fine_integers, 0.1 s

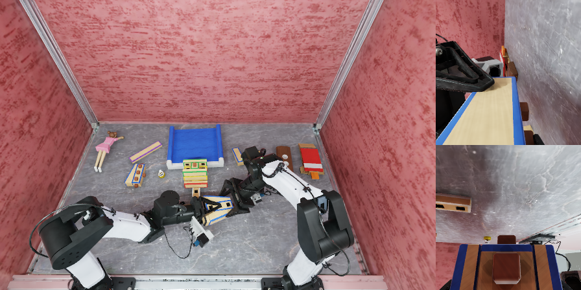R 238 -90 124, -21 66 -72, -95 -31 0, 73. L 229 -57 112, 27 -93 -26, -6 25 -97, 42. Camera -126 -62 893, 64 0 -77, 0 -100 0
23793,-9040,12418,-20742,15083,8340,7315,22944,-5672,11206,-3248,23342,-17910,4247

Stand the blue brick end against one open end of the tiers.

23789,-9041,12401,-20743,15084,8342,3278,22944,-5673,11227,-3248,23338,-17915,6894
